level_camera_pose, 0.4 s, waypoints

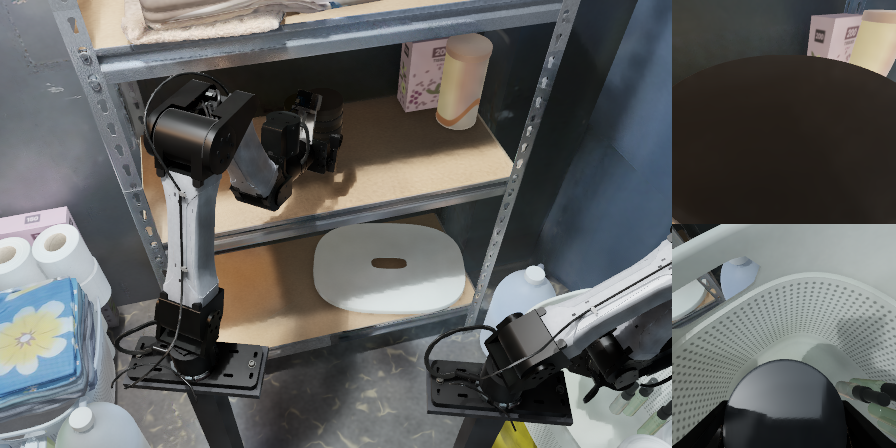R 490 989 560, 20 77 61, 95 1 -32, 78. L -31 717 887, 38 26 89, 92 -1 -39, 78. Camera 823, 0 74 67, 100 0 0
R622747390520577561595501468078 L492679472538526589592499461078

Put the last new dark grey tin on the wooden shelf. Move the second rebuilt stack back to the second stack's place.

R607721407511577563598501481067 L463674477478521595597500523066
